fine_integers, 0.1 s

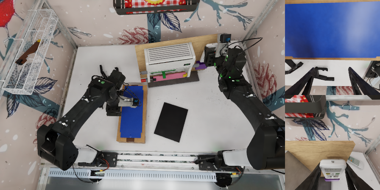R 496 -259 249, 96 14 -25, 14 -99 -1, 54. L 250 197 112, 3 0 -100, -100 1 -3, 79. Camera 0 5 853, 39 8 -92, 3 -100 -8
49570,-25854,24893,-24080,-1598,-18662,5423,24961,19703,11203,-22012,22158,-278,7923

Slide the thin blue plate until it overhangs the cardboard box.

49892,-25636,24030,-24110,-1571,-18625,1304,24081,19780,9665,-22396,22164,276,7978
